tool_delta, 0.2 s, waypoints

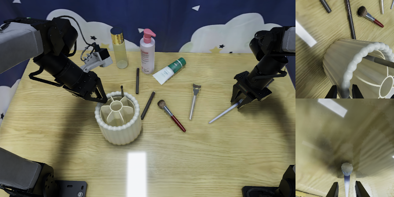R 293 594 358, -26 95 -16, 55 1 -84, 26. L -138 499 316, 53 84 -10, 69 -50 -52, 24. Camera 616, -1 85 53, 100 1 0

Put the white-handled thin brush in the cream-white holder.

R504497509501501500501 L500500500500500500496
